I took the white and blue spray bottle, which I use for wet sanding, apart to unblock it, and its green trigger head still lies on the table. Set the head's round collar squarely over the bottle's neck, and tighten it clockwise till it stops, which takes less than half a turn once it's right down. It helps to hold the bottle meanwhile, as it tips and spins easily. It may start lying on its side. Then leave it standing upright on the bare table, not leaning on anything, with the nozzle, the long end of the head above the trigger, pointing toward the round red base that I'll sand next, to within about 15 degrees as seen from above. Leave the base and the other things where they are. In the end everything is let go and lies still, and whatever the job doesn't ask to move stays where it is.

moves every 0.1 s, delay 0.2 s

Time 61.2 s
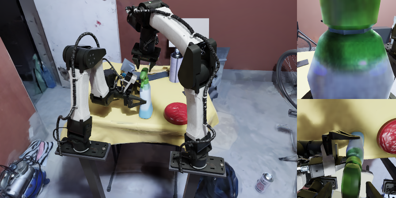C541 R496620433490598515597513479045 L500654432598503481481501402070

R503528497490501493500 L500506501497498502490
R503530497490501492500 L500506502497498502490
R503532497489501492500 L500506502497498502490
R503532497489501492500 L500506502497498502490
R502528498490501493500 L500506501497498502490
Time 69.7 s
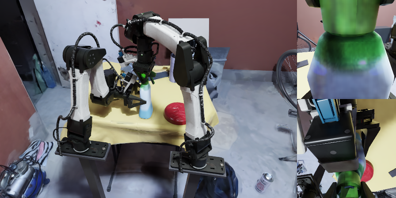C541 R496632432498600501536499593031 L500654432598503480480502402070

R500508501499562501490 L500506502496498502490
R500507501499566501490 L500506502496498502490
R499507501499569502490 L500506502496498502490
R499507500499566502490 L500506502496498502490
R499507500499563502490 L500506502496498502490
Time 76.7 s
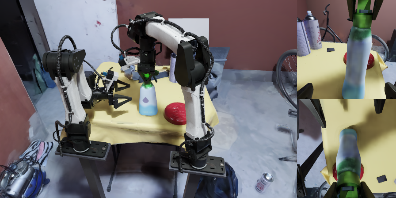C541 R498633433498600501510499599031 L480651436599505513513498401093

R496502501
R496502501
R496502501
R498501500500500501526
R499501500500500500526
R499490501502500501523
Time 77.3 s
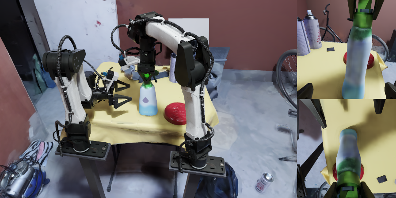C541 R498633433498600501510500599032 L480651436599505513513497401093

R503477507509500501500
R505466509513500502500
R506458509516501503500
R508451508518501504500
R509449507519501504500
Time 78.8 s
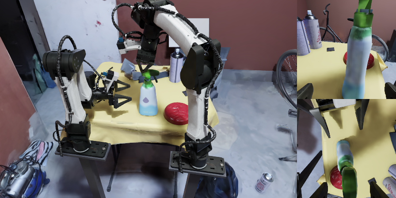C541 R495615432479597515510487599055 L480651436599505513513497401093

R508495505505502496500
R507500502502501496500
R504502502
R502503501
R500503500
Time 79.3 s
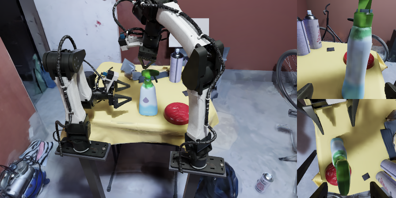C541 R497611433482596522512480597055 L480651436599505513513497401093

R500502499
R499502499
R499502499
R499502499
R499502499
R499502499
R500503499
R500503499
R500503499
R500503499
R500503499
R500503499
R500503498
R500502498
R500502498
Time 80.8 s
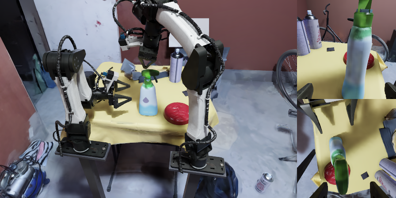C541 R497612434483596523511479597055 L480651436599505513513497401093

R500501498
R500502498
R500502498
R500501498
R500501498
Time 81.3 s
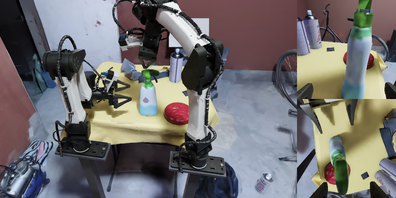C541 R497612434483596523511479597055 L480651436599505513513497401093

R500501498
R500501498
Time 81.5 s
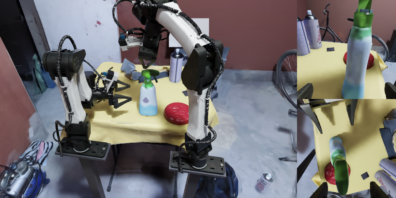C541 R497612434483596522511479597055 L480651436599505513513497401093

done
